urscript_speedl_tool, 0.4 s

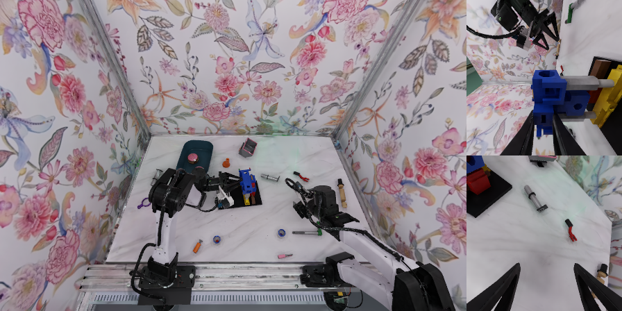R 309 788 407, -13 67 73, 76 -40 50, 79. L 34 759 471, 99 0 13, 0 100 0, 26. Camera 882, 1 77 63, 100 -1 0

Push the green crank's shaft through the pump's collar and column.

speedl(in_tool([-0.060, 0.023, -0.025, 0.02, -0.32, 0.62]), a=5) # right
rq_move(40) # right
speedl(in_tool([0.000, 0.000, 0.000, 0.00, 0.00, 0.00]), a=5) # left
rq_move(198) # left
